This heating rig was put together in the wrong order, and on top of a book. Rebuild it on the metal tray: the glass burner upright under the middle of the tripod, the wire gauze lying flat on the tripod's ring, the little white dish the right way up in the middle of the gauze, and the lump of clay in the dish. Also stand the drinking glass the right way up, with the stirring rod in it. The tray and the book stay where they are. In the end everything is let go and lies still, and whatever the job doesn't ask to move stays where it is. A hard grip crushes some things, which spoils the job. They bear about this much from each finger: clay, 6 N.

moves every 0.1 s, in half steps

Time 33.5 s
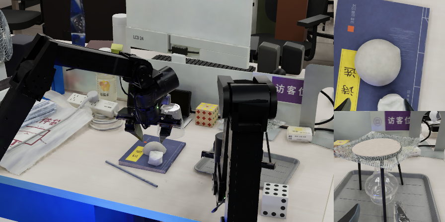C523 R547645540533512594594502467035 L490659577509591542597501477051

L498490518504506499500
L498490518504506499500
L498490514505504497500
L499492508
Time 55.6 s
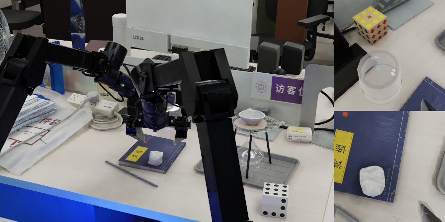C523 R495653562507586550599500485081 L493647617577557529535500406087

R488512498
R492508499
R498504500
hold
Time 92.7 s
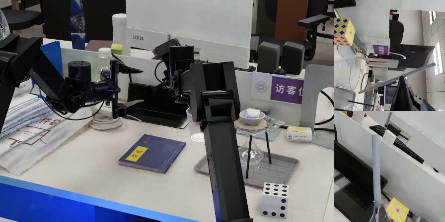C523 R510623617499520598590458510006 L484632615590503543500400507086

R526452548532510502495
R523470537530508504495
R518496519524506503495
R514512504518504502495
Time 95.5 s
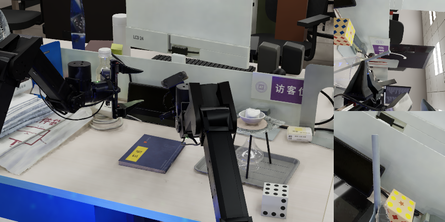C523 R515644621503507600591458500006 L484632615590503543500400507086

R500488500
R500488500
R500490500
R498490500
R498494500
R498496500
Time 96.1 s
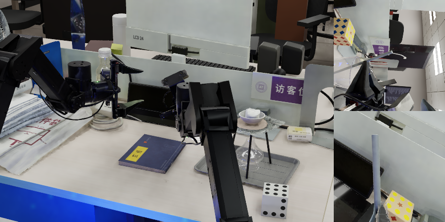C523 R516643621503506600591459500006 L484632615590503543500400507086

hold
hold
R498498500500500500539
R498498500500500500539
R500500500500500500529
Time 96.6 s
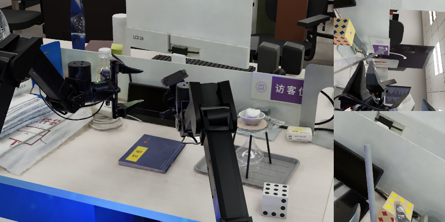C523 R515643621503506600591459500038 L484632615590503543500400507086

R500502500500500500509
hold
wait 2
R500498484
R500492468
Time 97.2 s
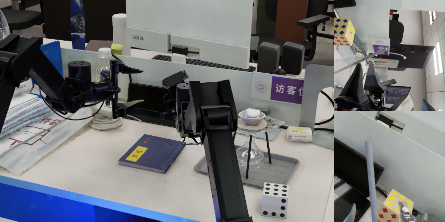C523 R515643619503507600591459500043 L484632615590503543500400507086

R497474451
R496460441
R496466453
R499460449
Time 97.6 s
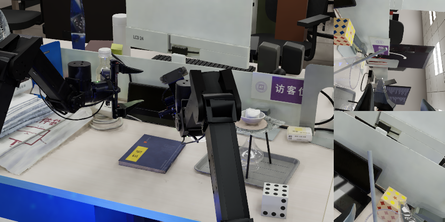C523 R515637609503506600591459500043 L484632615590503543500400507086

R501456436
R498452443
R498458459
R499488480
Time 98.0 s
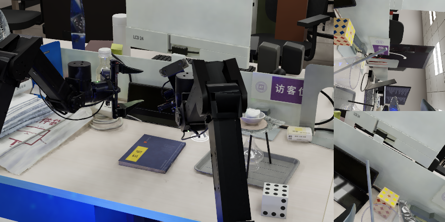C523 R514628599503504600591459499043 L484632615590503543500400507086

R501504492
R500510498
R500508500
R500506500
R500506500
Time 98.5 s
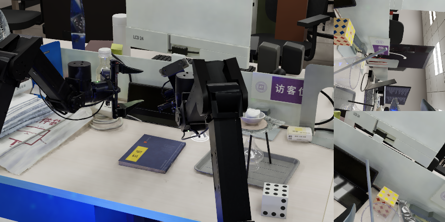C523 R515628599503505600591459499043 L484632615590503543500400507086

R500506500
R500504500
hold
hold
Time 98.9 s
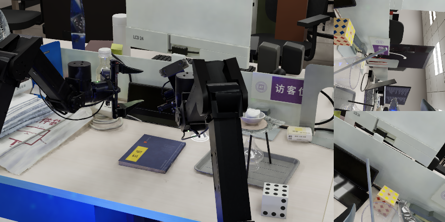C523 R515628599503505600591459499043 L484632615590503543500400507086

hold
hold
hold
hold
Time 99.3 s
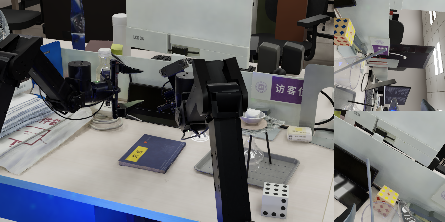C523 R515628599503505600591459499043 L484632615590503543500400507086

hold
hold
hold
hold
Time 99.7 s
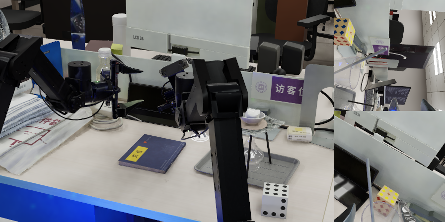C523 R515628599503505600591459499043 L484632615590503543500400507086

done
